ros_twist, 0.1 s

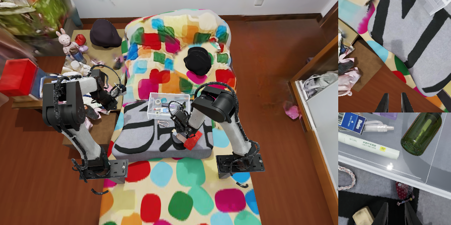R 271 -69 38, 50 10 -86, 21 -98 1, 22. L 326 300 174, 12 -16 -98, -77 -64 1, 16. Camera -174 21 996, 48 -2 -88, -4 -100 0

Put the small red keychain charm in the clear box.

right_twist: {linear: {x: 0.010, y: -0.008, z: -0.001}, angular: {x: 0.01, y: 0.00, z: -0.05}}
right_gripper: {position: 0.023}
left_twist: {linear: {x: 0.000, y: 0.000, z: 0.000}, angular: {x: 0.00, y: 0.00, z: 0.00}}
left_gripper: {position: 0.016}
